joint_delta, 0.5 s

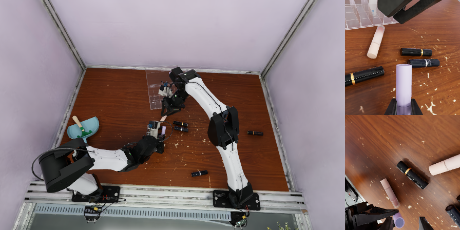R joints 33 135 130 -81 -35 1, 357 23 117, -26 52 -81, 44 -69 -58, 29. L joints -56 89 26 31 -22 -31, 263 33 66, 75 -44 -49, -34 -90 27, 16. Camera -107 -17 898, 51 0 -86, 4 -100 2

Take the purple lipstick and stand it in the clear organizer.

R502459438519479489501 L508506495570480491495
